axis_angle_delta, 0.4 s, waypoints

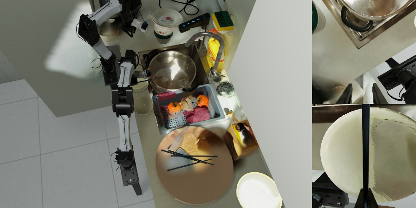R 115 140 75, -2 11 -99, 0 -99 -11, 6. L 184 400 196, 13 -10 -99, -58 -81 1, 32. Camera 80 -708 1440, 9 44 -89, 97 -23 -1

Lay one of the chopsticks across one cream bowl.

right position: 0.1 0.0 0.0; rotation: 0.31 -0.94 -0.13 0.4; gripper: 0.5
left position: 0.0 0.1 0.0; rotation: 0.49 -0.58 -0.65 0.6; gripper: 3.4
